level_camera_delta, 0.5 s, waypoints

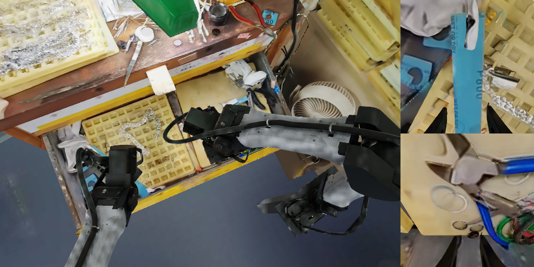R 71 722 170, 2 100 3, 92 -3 38, 26. L -226 730 114, -37 85 37, 61 -8 79, 45. Camera 756, 1 95 30, 100 -1 0

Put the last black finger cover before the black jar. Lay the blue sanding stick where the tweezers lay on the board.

R509515495497501495501 L502503500498500499501
